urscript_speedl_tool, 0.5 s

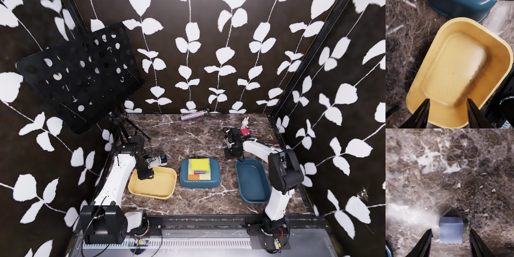R 247 873 478, -7 97 21, 96 1 27, 47. L -203 764 319, 19 98 8, 34 1 -94, 50. Camera 899, 1 78 62, 100 -2 0

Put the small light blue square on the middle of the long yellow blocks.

speedl(in_tool([-0.001, -0.001, 0.000, 0.00, 0.00, 0.00]), a=5) # right
rq_move(128) # right
speedl(in_tool([0.000, 0.000, 0.000, 0.00, 0.00, 0.00]), a=5) # left
rq_move(120) # left
